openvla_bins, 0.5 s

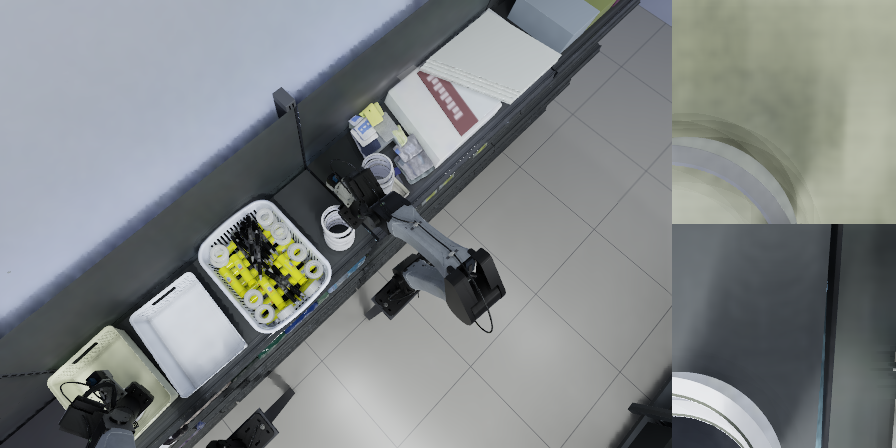R 30 -46 1050, -36 -5 93, 67 -70 23, 30. L -512 436 963, -26 4 96, 68 -70 22, 9. Camera 1083, 0 -30 -95

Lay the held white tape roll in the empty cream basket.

128 128 128 128 128 128 82 128 128 129 128 128 128 0
